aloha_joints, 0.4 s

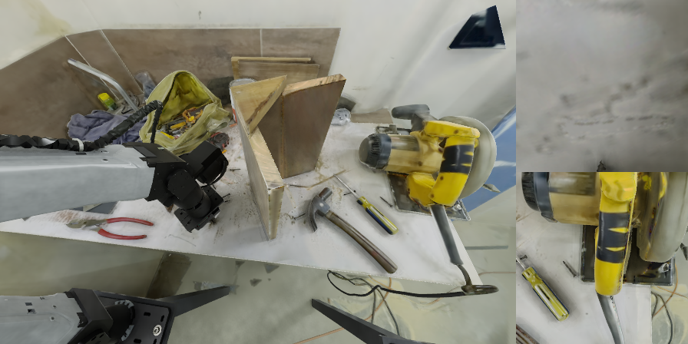R joints -13 78 98 -83 -7 -12, 279 -356 314, 46 1 -89, 0 -100 -1, 93. L joints -29 97 51 -43 0 -81, 232 182 13, 0 -1 -100, 79 -61 0, 18. Camera 112 12 457, 53 11 -84, 11 -99 -6
[-0.502, 1.699, 0.884, -0.758, 0.006, -1.419, 0.19, -0.232, 1.358, 1.710, -1.457, -0.117, -0.203, 1.00]

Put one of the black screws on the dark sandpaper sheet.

[-0.504, 1.696, 0.871, -0.748, 0.006, -1.425, 0.00, -0.232, 1.358, 1.710, -1.457, -0.117, -0.203, 1.00]
